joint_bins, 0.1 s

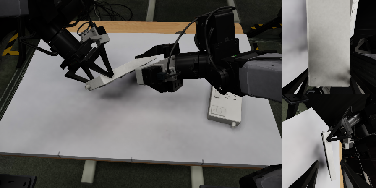R joints 23 76 39 2 -47 -82, 265 -57 166, 23 90 -38, 64 16 75, 56. L joints -25 106 82 -62 45 -6, 270 57 126, -26 -64 -72, -25 -68 69, 88. Camera -76 -89 552, 57 6 -82, 6 -100 -4

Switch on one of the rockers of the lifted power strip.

131 132 129 133 130 129 154 130 130 129 125 130 133 129
